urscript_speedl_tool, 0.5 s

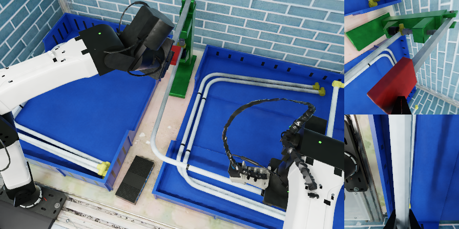R 224 628 160, 0 100 -3, 35 3 94, 13. L -15 509 501, 39 64 66, 38 -77 52, 0. Camera 800, -1 85 52, 100 1 0

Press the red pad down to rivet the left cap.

speedl(in_tool([-0.002, -0.001, 0.001, 0.01, -0.01, 0.00]), a=5) # right
rq_move(255) # right
speedl(in_tool([0.001, -0.004, 0.005, 0.03, -0.01, 0.01]), a=5) # left
rq_move(255) # left
